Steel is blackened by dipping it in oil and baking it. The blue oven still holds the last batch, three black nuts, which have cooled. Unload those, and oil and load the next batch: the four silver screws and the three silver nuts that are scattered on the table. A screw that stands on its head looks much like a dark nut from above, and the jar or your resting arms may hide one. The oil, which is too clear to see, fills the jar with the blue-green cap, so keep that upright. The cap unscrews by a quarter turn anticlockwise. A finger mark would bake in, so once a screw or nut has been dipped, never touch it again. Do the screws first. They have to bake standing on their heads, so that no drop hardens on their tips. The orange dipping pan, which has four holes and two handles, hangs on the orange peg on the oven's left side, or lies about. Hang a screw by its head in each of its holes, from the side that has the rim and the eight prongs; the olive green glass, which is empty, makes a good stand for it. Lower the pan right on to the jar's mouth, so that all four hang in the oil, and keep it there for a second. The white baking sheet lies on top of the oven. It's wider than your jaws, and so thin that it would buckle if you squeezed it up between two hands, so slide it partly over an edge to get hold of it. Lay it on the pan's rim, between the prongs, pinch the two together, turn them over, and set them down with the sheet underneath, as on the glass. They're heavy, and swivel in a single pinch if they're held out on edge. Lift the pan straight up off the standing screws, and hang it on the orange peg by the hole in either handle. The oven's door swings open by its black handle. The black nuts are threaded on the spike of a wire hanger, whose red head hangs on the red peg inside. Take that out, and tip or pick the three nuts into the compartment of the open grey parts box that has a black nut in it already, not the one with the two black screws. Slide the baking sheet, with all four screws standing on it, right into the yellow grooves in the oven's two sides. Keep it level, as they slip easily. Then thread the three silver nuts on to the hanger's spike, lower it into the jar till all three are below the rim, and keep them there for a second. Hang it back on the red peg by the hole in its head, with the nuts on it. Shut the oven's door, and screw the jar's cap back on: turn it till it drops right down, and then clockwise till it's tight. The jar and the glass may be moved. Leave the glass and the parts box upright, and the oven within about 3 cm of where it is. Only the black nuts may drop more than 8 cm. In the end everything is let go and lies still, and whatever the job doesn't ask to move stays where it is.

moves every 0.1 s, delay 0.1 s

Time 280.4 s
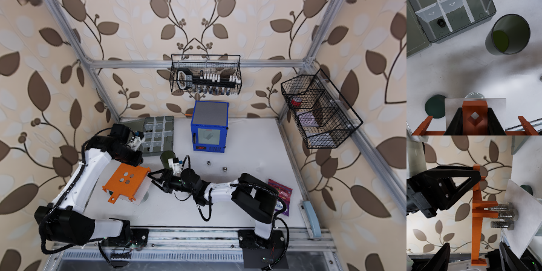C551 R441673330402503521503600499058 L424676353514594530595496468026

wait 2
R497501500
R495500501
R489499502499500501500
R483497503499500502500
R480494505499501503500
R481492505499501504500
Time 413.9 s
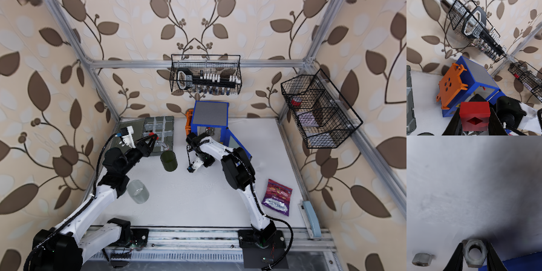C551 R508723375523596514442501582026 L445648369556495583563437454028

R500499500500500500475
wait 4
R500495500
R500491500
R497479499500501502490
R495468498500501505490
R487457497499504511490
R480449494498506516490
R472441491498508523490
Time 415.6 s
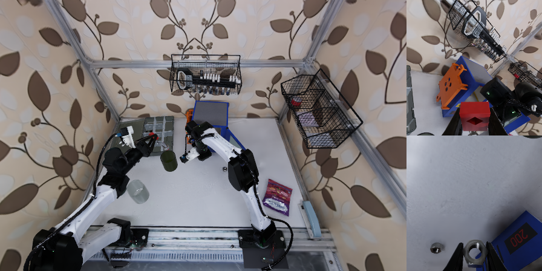C551 R497703372496600508453491588026 L445648369556495583563437454028

R462436484495512533490
R461433485495512533490
R459430487496512534490
R458429487496512535490
R457428486496512536490
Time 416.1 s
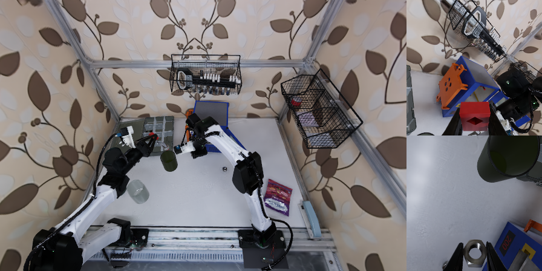C551 R486689367468595503469486594026 L445648369556495583563437454028

R456427487497511536490
R457428486496511536490
R456429485496510536490
R454429484496509537490
R463439487499505530490
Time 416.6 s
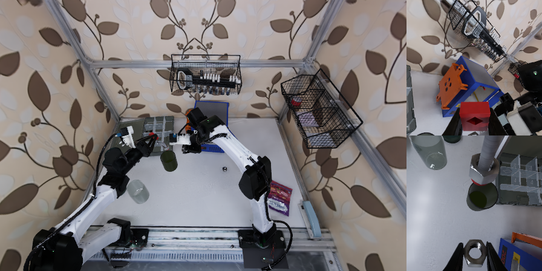C551 R474672363439579507492485599026 L445648369556495583563437454028

R463435488500505530490
R465434489500505530490
R464431487499506532490
R468433488501504529490
R473436489502503526490
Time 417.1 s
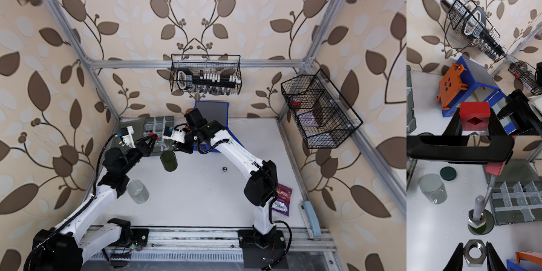C551 R463662361424564512506489599026 L445648369556495583563437454028

R481445492503501521490
R487454492504499517490
R490459492504497514490
R492461491505497513490
R492461490505496512490
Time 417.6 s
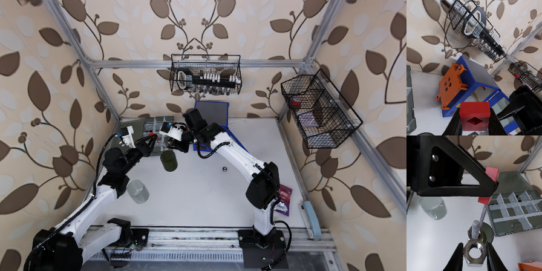C551 R460659361420558514511491599026 L445648369556495583563437454028

R493461490505496512490
R494464491505497511490
R495472494505497508490
R496484498503499505490
R497497501
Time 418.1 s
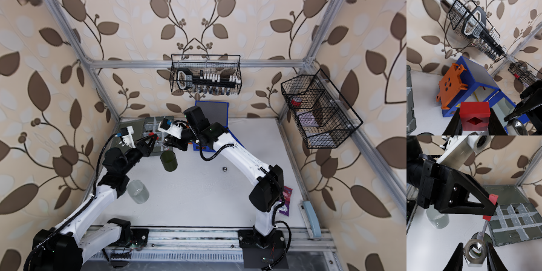C551 R459649358414549514509488599026 L445648369556495583563437454028

R498502503
R499503503
R500504502
R500504502
R500504502
R500504502
R500504502
R500504502
R500504502
R496504504499501500490
R492504505498501502490
R488505507497502504490
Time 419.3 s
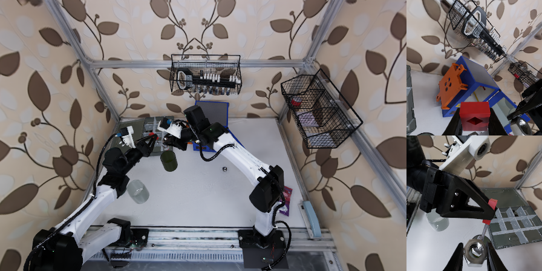C551 R458648359413548514509488599026 L445648369556495583563437454028

R487504507497502505490
R487503506498502505490
R488505505497502504490
R490511505497501503490
R492515505497501501490
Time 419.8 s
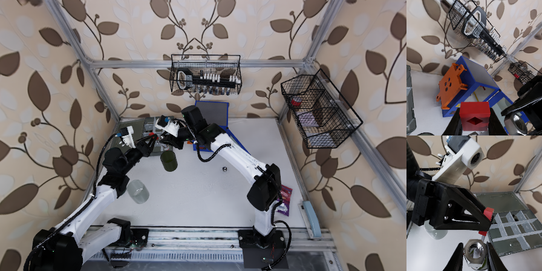C551 R454647360411543515512490599026 L445648369556495583563437454028

R494517505
R496514503
R497512502
R498510501
R498510501
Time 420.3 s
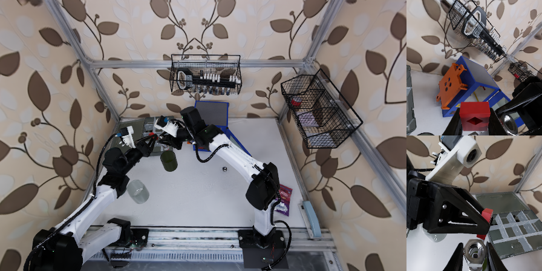C551 R453649361410542515513492599026 L445648369556495583563437454028

R498511501
R498511501
R498510501
R499506501
R500502500
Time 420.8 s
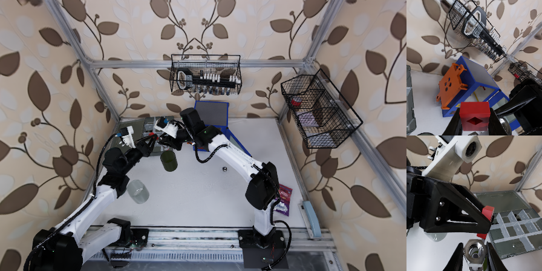C551 R452651362411543515513493599026 L445648369556495583563437454028

hold
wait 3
R501499500
R501500500
R501503500
R502504500
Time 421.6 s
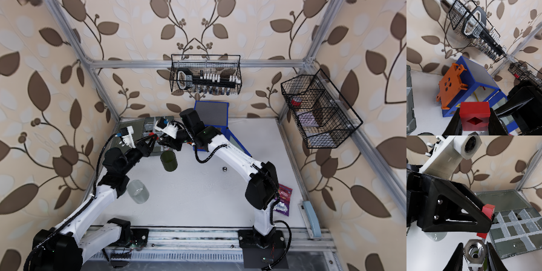C551 R452653362411543514513493599026 L445648369556495583563437454028

R503506500
R504504500
R504502500
R505501499 L501496499
R506502499 L501493499
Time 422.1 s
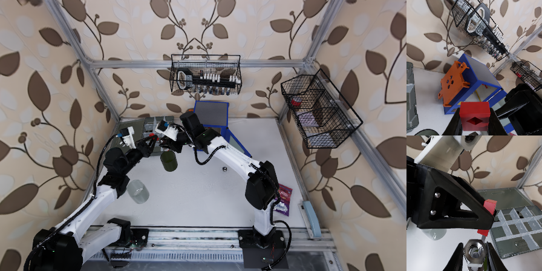C551 R452657362411543515513493599026 L445650369555497584563436456028

R507504499 L501492499
R507505499 L501492499
R506503499 L501493499
R504495499 L501495499
R503492498 L500497499
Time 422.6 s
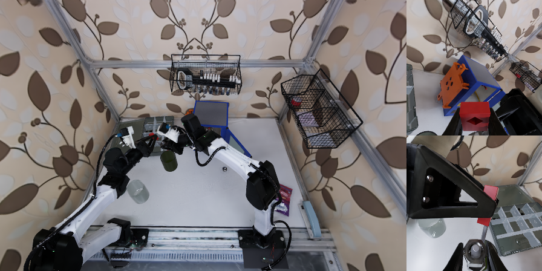C551 R453660362411544515513494599026 L445649369555496583563437455028

R503492498 L500497499
R503492498 L500497499
R503493498
R502493498
R502494498
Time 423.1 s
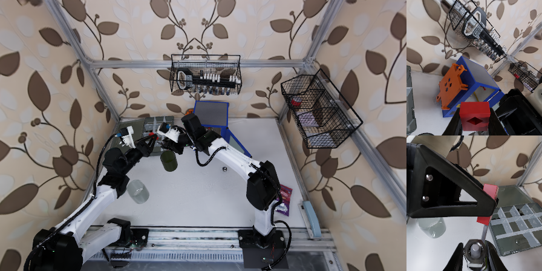C551 R453659362411543515513494599026 L445648369556494583562437454028

R501496498
R501498499 L500503501
L500503501
L499503502
L499503502
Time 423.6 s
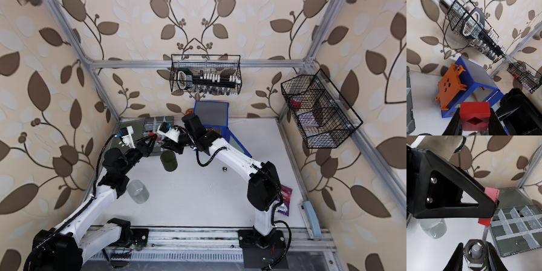C551 R453658361411543514513493599026 L445647368556494583562437453028

L499503502
R500500500500500500514 L500503501
R500500500500500500511 L500503501
R500500500500500500510 L500502501
hold
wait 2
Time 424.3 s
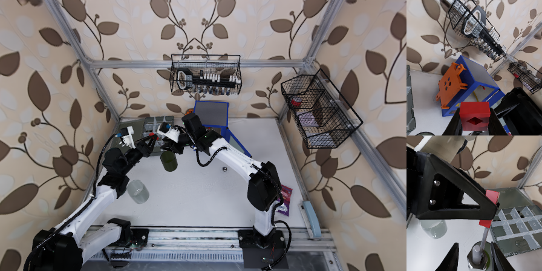C551 R453658361411542514512493599037 L445648369556495583562437454028

hold
R501500501
R507498500
R512496499
R521494497500502500500
R528494497
R532502497498507499500
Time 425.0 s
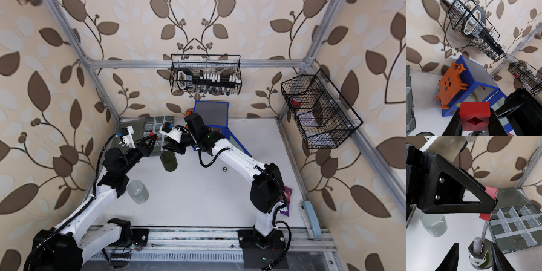C551 R458656360411542516514492599037 L445648369556495583562437454028

R532510498497512499500
R531522499496518499500
R530528505496524499500
R531529511497529499500 L504504499500501501490
R531528514497531500500 L508508499500503502490
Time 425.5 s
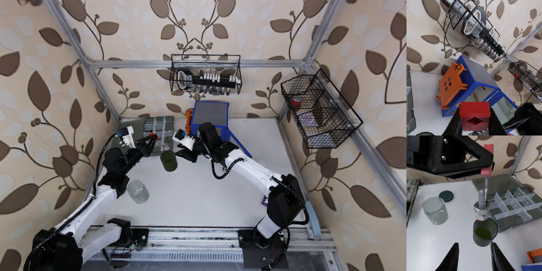C551 R472665355416546528530496595037 L445648369556495583562437454028

R531526515498533500500 L518518497499508504490
R531525514498533501500 L526526496499511505490
R520514514500525501500 L522522495500510504490
R519511514500523502500 L525525492501512504490
R518511514501522502500 L527529491501513505490
